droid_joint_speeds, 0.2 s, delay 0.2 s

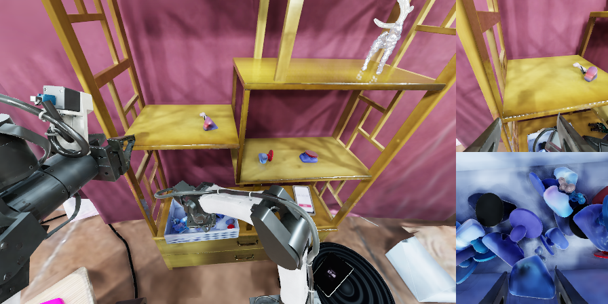R joints 48 108 79 -50 13 46, 285 48 72, 28 -1 -96, 2 -100 2, 45. L joints 4 52 97 -54 14 2, 224 196 513, 97 -17 -15, -17 -98 0, 57. Camera -86 1 724, 77 -8 -63, -8 -100 3

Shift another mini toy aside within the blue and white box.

[0.00, 0.00, 0.03, -0.01, 0.01, 0.00, 0.36, 0.00, 0.00, 0.00, 0.00, 0.00, 0.00, 0.37]
